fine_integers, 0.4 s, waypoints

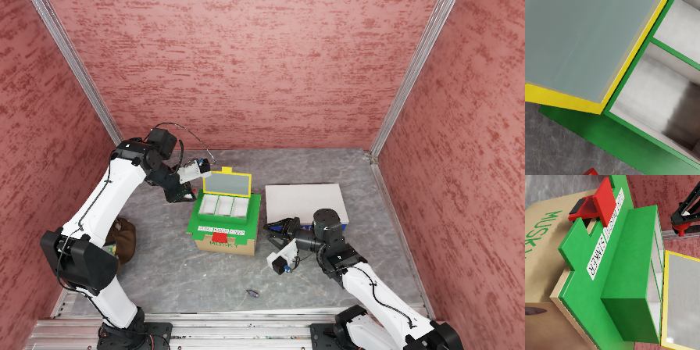R 235 -80 200, 35 89 -29, 29 19 94, 33. L 345 161 230, 16 -36 -92, -91 -40 0, 29. Camera -117 -56 892, 63 0 -77, 0 -100 1
23548,-7975,19961,6909,23374,18062,3287,34519,16084,23022,24113,-15699,5026,2941

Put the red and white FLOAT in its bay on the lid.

23574,-7997,19973,6913,23367,18054,3181,33173,11353,24282,21036,-18352,6014,2442
